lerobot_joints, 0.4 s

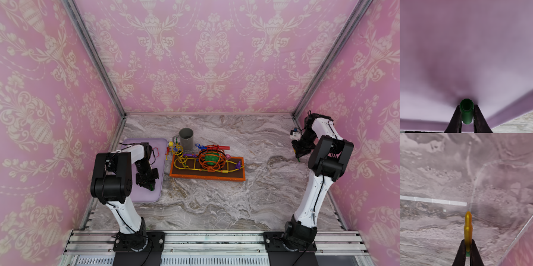R joints -20 133 112 -76 2 -27, 390 -461 54, -13 0 -99, 9 -100 -2, 6. L joints 2 105 58 -59 6 -14, 231 298 18, -27 -10 -96, 30 -95 2, 14. Camera -120 58 882, 63 0 -78, 0 -100 0
{"right_j1.pos": -20.1, "right_j2.pos": 132.9, "right_j3.pos": 111.8, "right_j4.pos": -75.7, "right_j5.pos": 2.4, "right_j6.pos": -27.3, "right_grip.pos": 7, "left_j1.pos": 2.5, "left_j2.pos": 104.5, "left_j3.pos": 57.8, "left_j4.pos": -59.1, "left_j5.pos": 5.8, "left_j6.pos": -14.2, "left_grip.pos": 15}

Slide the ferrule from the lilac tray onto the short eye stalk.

{"right_j1.pos": -20.1, "right_j2.pos": 132.9, "right_j3.pos": 111.8, "right_j4.pos": -75.7, "right_j5.pos": 2.4, "right_j6.pos": -27.3, "right_grip.pos": 0, "left_j1.pos": 2.6, "left_j2.pos": 103.4, "left_j3.pos": 58.5, "left_j4.pos": -60.9, "left_j5.pos": 4.8, "left_j6.pos": -14.6, "left_grip.pos": 0}
